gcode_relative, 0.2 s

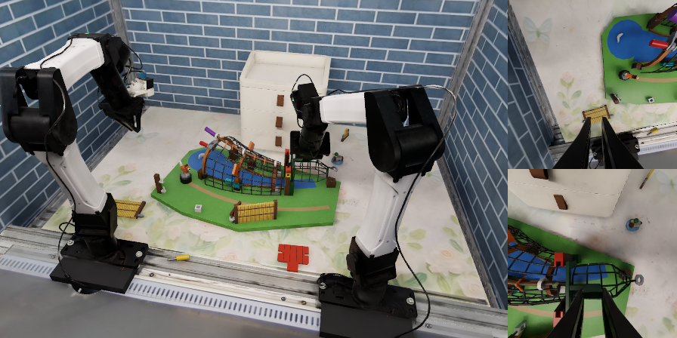R 344 -140 126, 49 8 -87, 15 -99 0, 23. L 272 326 209, 24 -7 -97, -27 -96 1, 16. Camera -467 -153 704, 77 15 -62, 20 -98 0

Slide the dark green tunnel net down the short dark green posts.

T1 G91 G1 X0.3 Y0.3 Z-4.8 A0.0 B0.0 C0.0 S0.0
T2 G91 G1 X0.0 Y0.0 Z0.0 A0.0 B0.0 C0.0 S15.1
